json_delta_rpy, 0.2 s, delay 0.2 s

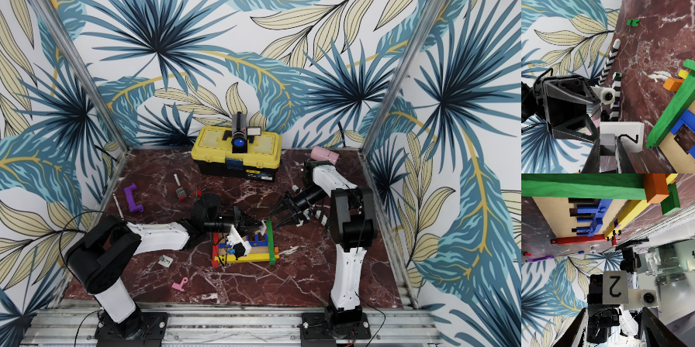R 291 -126 145, -38 81 -44, -92 -35 15, 47. L 268 -67 144, 10 -95 -29, -27 25 -93, 13. Camera -109 -63 898, 62 -1 -79, 0 -100 2

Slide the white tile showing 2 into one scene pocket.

{"right": {"grip": 0.53}, "left": {"grip": 0.02}}
